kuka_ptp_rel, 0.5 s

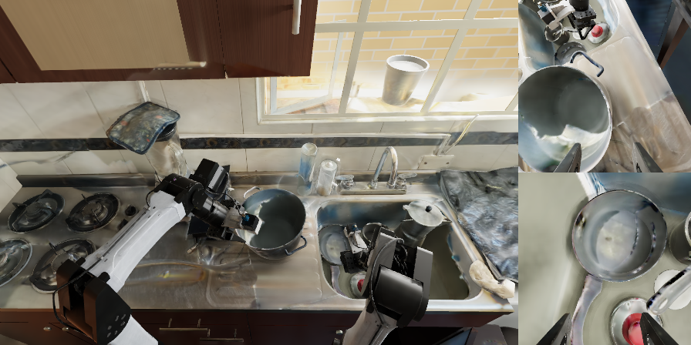R joints -27 102 39 0 -20 -36, 333 -344 161, 53 12 -84, 23 -97 1, 60. L joints -26 92 90 -68 32 83, 275 6 416, 3 -61 -79, -90 33 -29, 45. Camera -116 -62 1043, 70 4 -71, 2 -100 -3

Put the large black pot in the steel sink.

R: PTP_REL {A1 12.48, A2 -19.05, A3 9.03, A4 -28.94, A5 -5.61, A6 -15.88}
R: GRIP(59.7)
L: PTP_REL {A1 11.60, A2 -11.24, A3 -5.46, A4 0.83, A5 -7.73, A6 -26.12}
L: GRIP(49.8)
